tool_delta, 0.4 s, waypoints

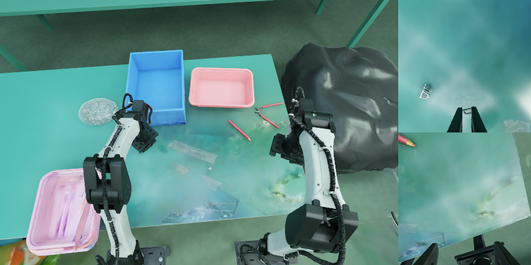R 268 725 261, -1 100 0, 93 1 -37, 60. L -233 869 366, 1 100 3, 65 -3 76, 10. Camera 899, -2 90 44, 100 2 0

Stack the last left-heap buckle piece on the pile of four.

R500500500500500500501 L450522448499501518497
